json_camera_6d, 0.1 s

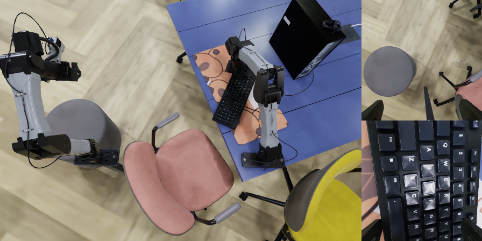R 332 -260 1116, 37 22 90, 85 33 -42, 92. L -447 -186 797, 1 -12 99, 100 3 -1, 92. Camera 978, 0 -36 -93
{"right": {"position": [0.332, -0.260, 1.116], "rotation": [0.388, -0.920, 0.062, 0.845, 0.329, -0.421], "gripper": 0.092}, "left": {"position": [-0.447, -0.186, 0.797], "rotation": [0.026, -0.992, -0.122, 1.000, 0.028, -0.009], "gripper": 0.092}}

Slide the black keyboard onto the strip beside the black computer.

{"right": {"position": [0.380, -0.249, 1.099], "rotation": [0.500, -0.865, 0.039, 0.766, 0.421, -0.486], "gripper": 0.092}, "left": {"position": [-0.447, -0.186, 0.797], "rotation": [0.027, -0.992, -0.124, 1.000, 0.028, -0.008], "gripper": 0.092}}
